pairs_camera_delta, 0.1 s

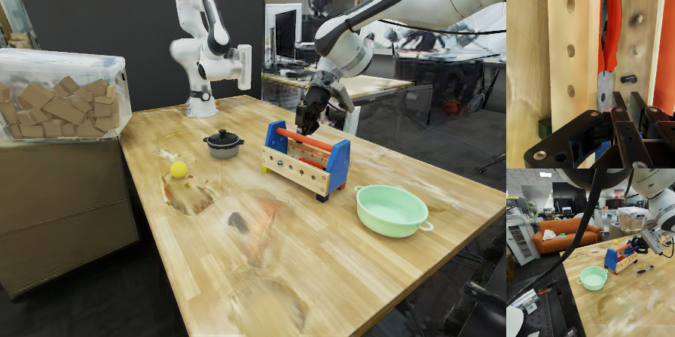R 147 -96 793, -42 91 -8, -56 -32 -76, 13. Camera 426, -1 -87 -49

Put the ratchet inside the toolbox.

position x=+15 y=-23 z=+1 rotation rx=+0.0 ry=+0.2 rz=+0.0 grip=-1
